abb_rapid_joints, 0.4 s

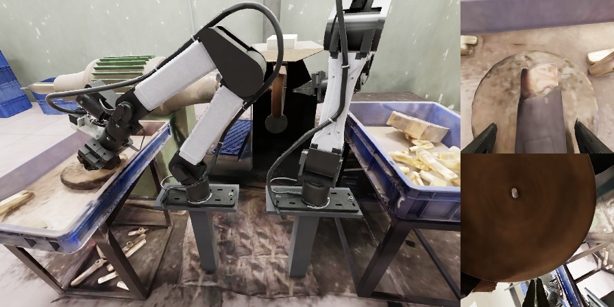R joints -26 102 69 -54 -75 22, 360 -142 527, 44 86 -25, -38 -8 -92, 0. L joints 85 53 25 -15 5 4, 39 431 447, 15 72 -68, 98 -19 1, 80. Camera -417 -8 762, 83 13 -54, 11 -99 -6
T_ROB_R: MoveAbsJ [-26.0,101.9,69.3,-53.7,-75.0,22.0], vmax, fine, tool0;
T_ROB_R: g_MoveTo 0.0;
T_ROB_L: MoveAbsJ [84.7,53.2,24.8,-14.6,5.2,3.7], vmax, fine, tool0;
T_ROB_L: g_MoveTo 79.9;

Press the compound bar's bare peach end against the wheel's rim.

T_ROB_R: MoveAbsJ [-25.9,101.9,70.1,-53.7,-75.1,21.9], vmax, fine, tool0;
T_ROB_L: MoveAbsJ [83.7,53.3,24.3,-13.9,4.1,3.7], vmax, fine, tool0;
T_ROB_L: g_MoveTo 79.5;
